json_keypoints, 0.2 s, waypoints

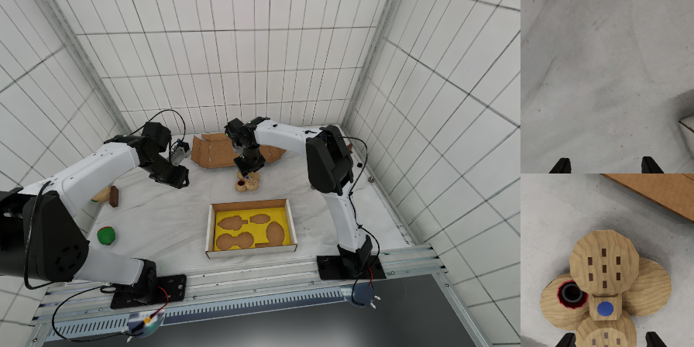R 369 -13 79, 21 8 -97, 45 -89 2, 45. L 302 225 135, 32 -15 -94, -43 -90 0, 44. Camera -164 -1 675, 66 -7 -75, -11 -99 0
{"right": {"points": [343.6, -23.0, 195.9, 353.8, 15.8, 78.2, 383.4, -42.4, 79.7]}, "left": {"points": [263.1, 242.6, 247.1, 287.8, 195.6, 134.8, 315.4, 253.8, 135.0]}}

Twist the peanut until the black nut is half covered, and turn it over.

{"right": {"points": [350.7, -20.0, 172.1, 357.0, 20.4, 54.6, 387.7, -37.9, 54.7]}, "left": {"points": [262.9, 242.6, 247.1, 287.7, 195.3, 134.8, 315.5, 254.1, 135.0]}}
